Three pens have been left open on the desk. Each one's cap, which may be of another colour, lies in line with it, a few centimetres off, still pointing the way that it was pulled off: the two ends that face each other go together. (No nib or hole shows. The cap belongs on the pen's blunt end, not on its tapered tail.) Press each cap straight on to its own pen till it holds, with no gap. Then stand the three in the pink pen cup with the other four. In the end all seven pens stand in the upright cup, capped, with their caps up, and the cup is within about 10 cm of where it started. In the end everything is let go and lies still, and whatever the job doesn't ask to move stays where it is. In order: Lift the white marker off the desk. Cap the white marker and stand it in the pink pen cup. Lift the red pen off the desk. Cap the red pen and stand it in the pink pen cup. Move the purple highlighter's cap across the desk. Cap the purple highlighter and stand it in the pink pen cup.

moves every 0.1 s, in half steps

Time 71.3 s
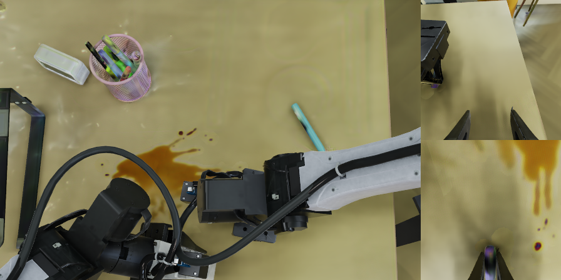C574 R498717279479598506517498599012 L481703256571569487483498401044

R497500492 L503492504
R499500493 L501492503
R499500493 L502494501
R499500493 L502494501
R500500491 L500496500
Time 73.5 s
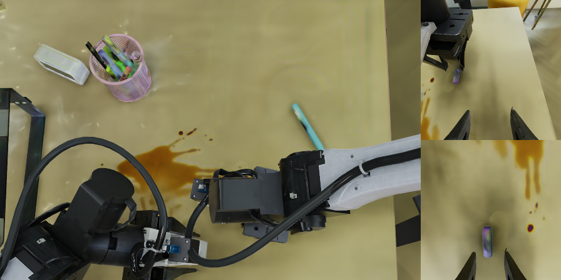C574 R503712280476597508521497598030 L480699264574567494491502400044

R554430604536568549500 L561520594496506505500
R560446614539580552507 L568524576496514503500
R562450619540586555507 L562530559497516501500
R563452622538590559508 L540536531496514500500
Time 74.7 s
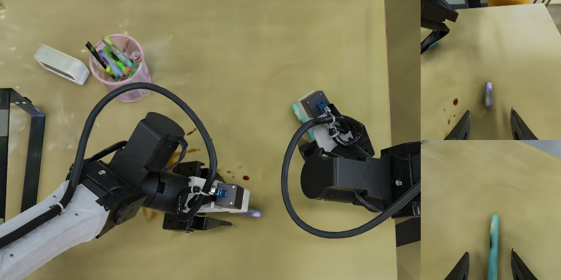C574 R524711312464568564585495553045 L493706279572569488484500401044

R503474526508514511500 L502508496
R502474523508514511500
R502474523506512510500
R500476518506510510500
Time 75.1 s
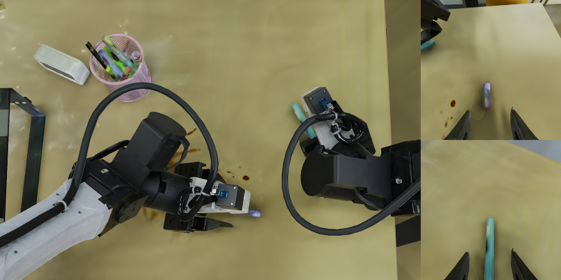C574 R524710314466566566587495549045 L493706279572568487483499402044

R498478513505506509500
R495482506504504506500
R496490503
R497496501
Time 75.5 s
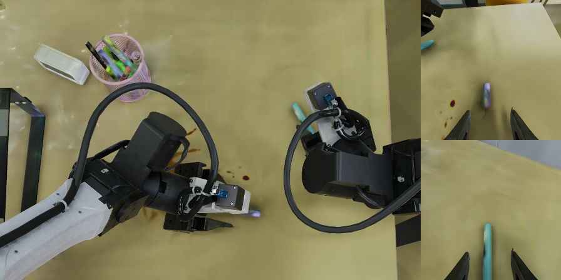C574 R524708315466564569588497547045 L493706278572568487483499402044

R496496498
R496498498
R496498498
R496498498
R496498498
R496498498
R496498498
R496498498
R496496500
R496496500
R496498500
R496498500
R496498498
R496498498
hold
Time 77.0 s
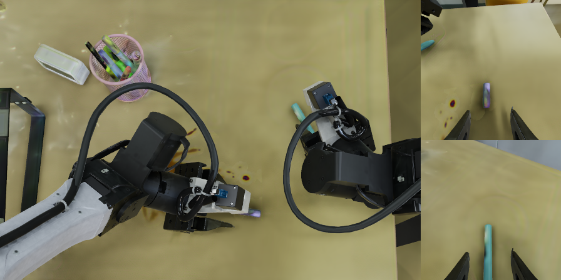C574 R524707315466564569588497547045 L493706278572568487483499402044

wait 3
R504506502 L506506501
R509510504 L513510502
R505522509 L523524503
R504536515497498496500 L530532506
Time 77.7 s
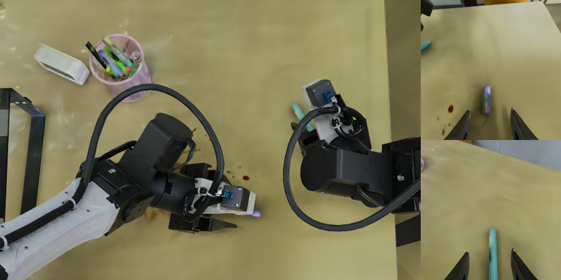C574 R522706316462562569589502546045 L495709279572568486481500402044

R509552518498496490500 L529538505499494502500
R515564514498492486500 L522538504499494502500
R522564511499492484500 L516530503499494502500
R526564506498494481500 L512528503
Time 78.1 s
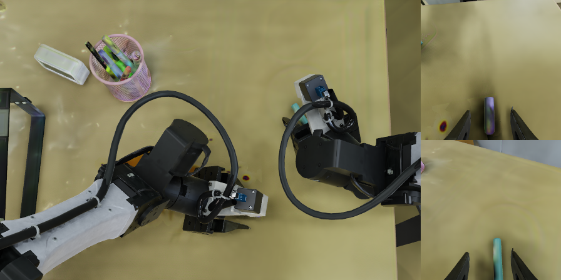C574 R519710319460561569588504547045 L499715279572568486481500402044

R527558504498496481500 L507520504
R525552503499498484500 L505514504
R518544504498498486500 L503508504
R512540503498498486500 L501506503
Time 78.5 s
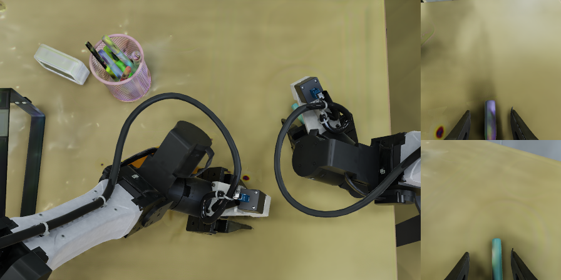C574 R519714320462563568588501548045 L500716279572568486482500402044

R512532503499500488500 L499506502
R508522502499500493500 L499506502
R505512503 L499506502
R504512502 L499506502
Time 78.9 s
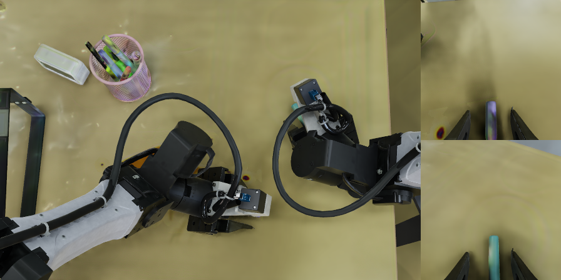C574 R520716320463564568588499548045 L501716279573568487482500402044

R503512504 L497506501
R503512504 L497506501
R505510503 L497506501
R506510501 L497506501
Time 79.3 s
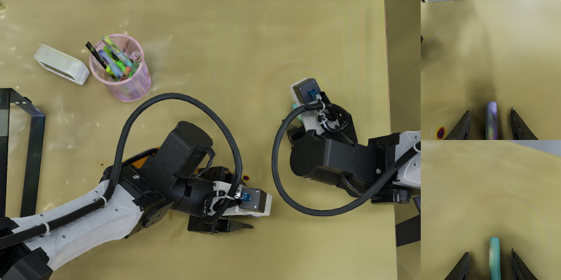C574 R519716320463563568588500548045 L501716279573568487483500401044

R507510499 L497506501
R507508499 L497506501
R507508499 L497506501
R507508499 L496506498
R507508499 L496506498
R505508498 L496506498
R505508498 L496506498
R505508498 L496504498
R505508498 L496504498
R505508498 L496504498
R505508498 L496504498
R505508498 L496504498
R510506498500498496495 L496504498499500502486
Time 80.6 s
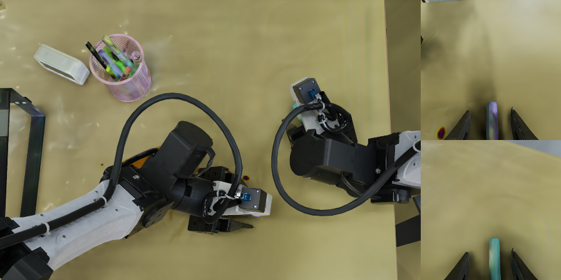C574 R519716320463563568588500548045 L501716279573568487483500401044

R513506497500498496495 L496504498499500502486
R513506497500498496460 L496504498497500501463
R514506498499500497460 L497504496497502501470
R514506498497500496482 L496502498497502501489
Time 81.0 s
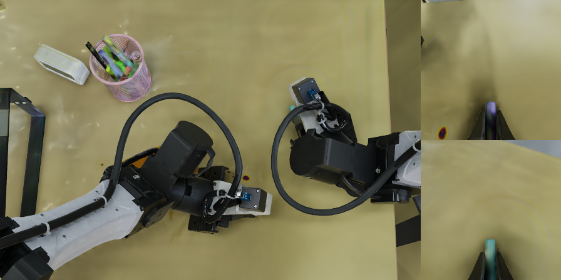C574 R519716320463563568588499548012 L501716279573568488483500401012

R515508496497500496489 L498500499500500500489
R515508496497500496489 L498500499500500500489
R513508495497500496489
R513508495 L496502498
R513506495 L496502498
R512484490497498501490 L490474502501500498490
R510462485500496504490 L486446506504498497490
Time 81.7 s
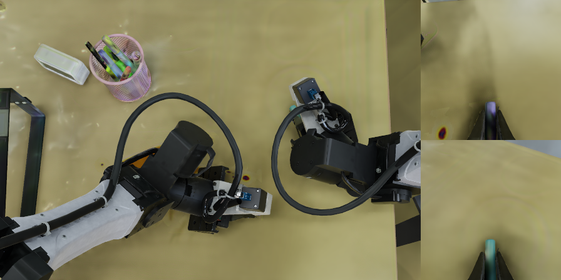C574 R519716320464563568588499548012 L501716279573568488483500401012

R497436470486478502490 L465418512518482500490
R483418458474464498490 L448394524533466501490
R465418449459446498490 L436386535547446499490
R446422447448438501490 L434388548555434496490
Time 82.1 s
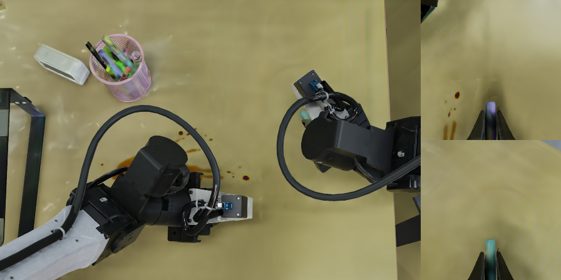C574 R523710316464576555581496559012 L492709279569572504496510401012

R448450439438430503490 L454420549546438498490
R451470431432424507490 L481446544535446497490
R451470427429422521490 L508464538522466495490
R448464423430420533490 L518472527512482495490
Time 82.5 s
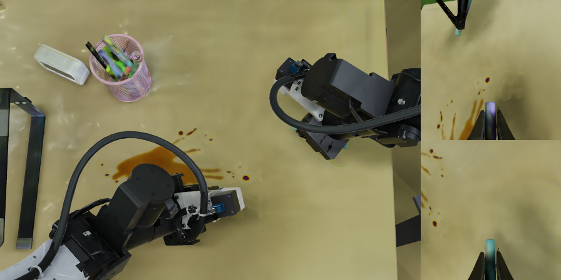C574 R520707309456590508559521578012 L487704285561570537523530407012

R448458419432420547490 L517472520507492495490
R450450420435422560490 L520470514506498492490
R450448420438426568490 L522456513508500488490
R449442422442430576490 L525452512509502487490
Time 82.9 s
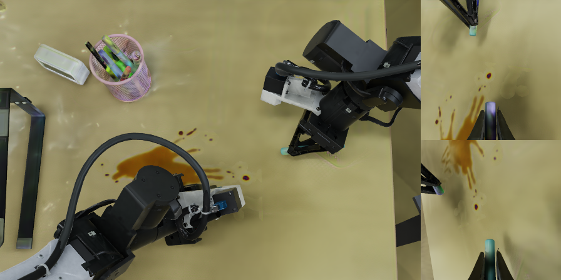C574 R516706300443573463525558577012 L486706286558572539525530408012

R445442431450438574490 L525452512509502487490
R446444442456446567490 L525452512509504487490
R452450457471460550490 L521456508506502487490
R460454467482472536490 L516466503504502491490
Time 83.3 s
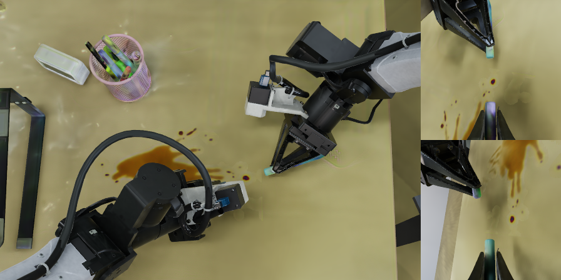C574 R509704293440548436493576564012 L488703287560569541526531409012

R471458477492482525490 L511474501504502493490
R478464485496488518490 L509476500503504495490
R486472487498492513490 L504484500
R488474488497494510490 L503492499
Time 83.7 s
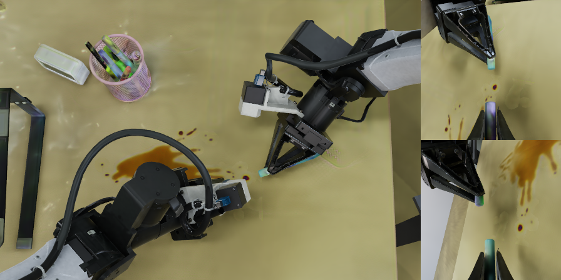C574 R508702293440543433486577562012 L490700287562567541526532409012

R490476488497494510490
R490476488498494508490 L496502500
R490480493500496509490 L496502500
R493484496501498507490 L496502500
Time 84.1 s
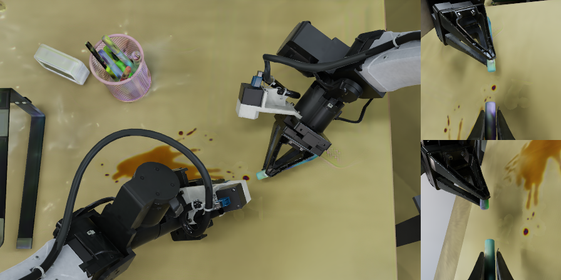C574 R507701291440541431483577561012 L490700287563567540526531408012

R496488498
R498492499
R500492500
R500494500
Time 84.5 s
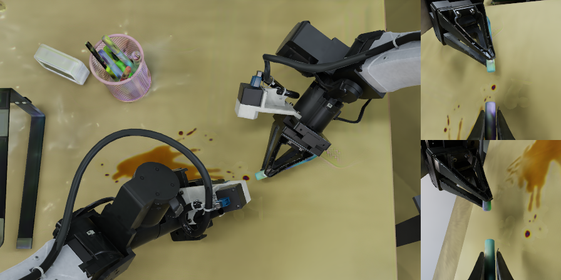C574 R506700291440540431481577561012 L490700287563567540525531408012

R500494500
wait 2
R503504499
R503504499
R503504499
R503504499
R503504499
R503504499
R503504499
R503504499
R503504499
R503504499
R493504496
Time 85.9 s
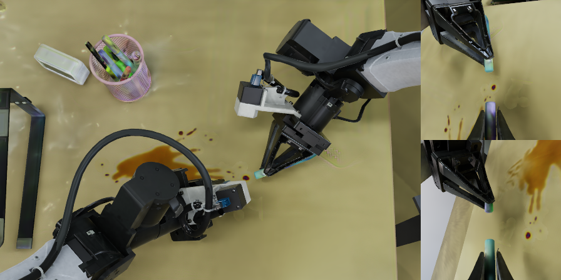C574 R506699291439540431481576562012 L490700287563567540525531408012

R483502494 L500502500
R474504489
R471506490496500494490 L499502502
R476508495497502492490
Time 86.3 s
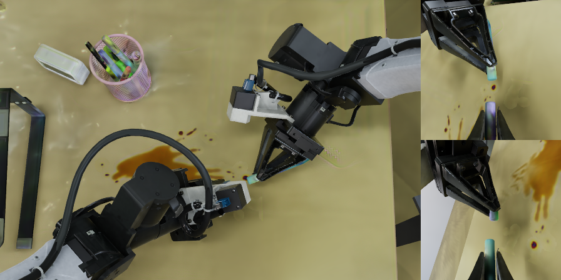C574 R503698289440539431479576561012 L490700287563567540525531408012

R477510502499502493490
R479508507
R482508509
R484506510
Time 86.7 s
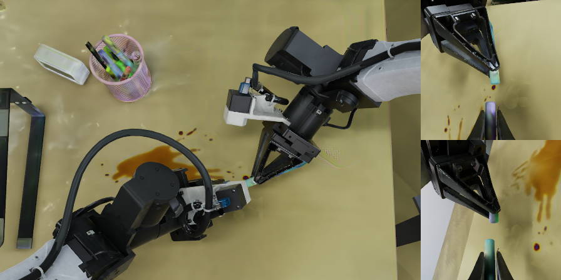C574 R502699288440540431481577561012 L490700287563567540525531408012

R484506510
R484506510
R484506510
R489506508
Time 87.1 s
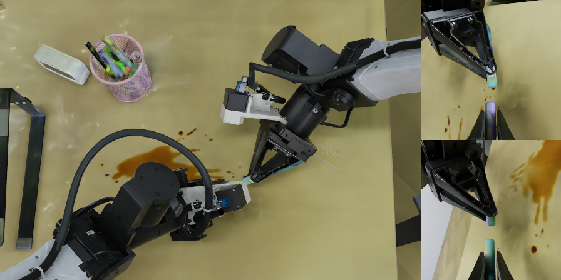C574 R501699289440540431481577561012 L490700287563567540525532408012

R494504504
R496502503
hold
hold
